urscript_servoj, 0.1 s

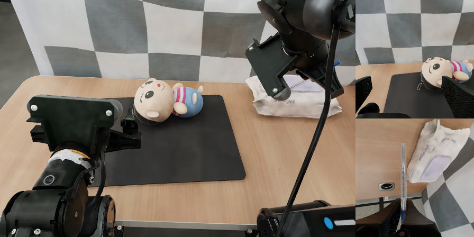R joints 11 72 -51 -43 64 -76, 266 -240 195, 39 -55 -74, 92 30 26, 7. L joints 1 -1 0 -2 18 7, 177 160 153, 98 3 -21, 1 -100 -6, 100. Camera -156 11 467, 72 2 -69, 4 -100 1
servoj([0.1893, 1.2528, -0.8841, -0.7588, 1.1144, -1.3273]) # right
rq_move(237) # right
servoj([0.0122, -0.0088, -0.0029, -0.0383, 0.3118, 0.1204]) # left
rq_move(0) # left

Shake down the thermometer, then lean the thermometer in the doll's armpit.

servoj([0.1560, 1.4047, -0.8845, -0.7573, 1.0729, -1.2898]) # right
rq_move(255) # right
